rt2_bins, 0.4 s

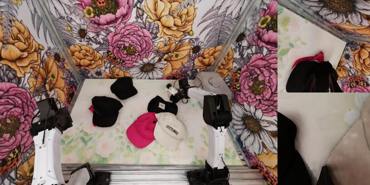R 525 -208 14, 38 31 -87, 63 -78 -1, 0. L 262 441 210, 57 29 -77, 68 36 64, 26. Camera -61 58 795, 64 -1 -76, -1 -100 0

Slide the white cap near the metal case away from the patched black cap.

0 128 128 128 128 128 128 255 128 128 128 128 128 128 183
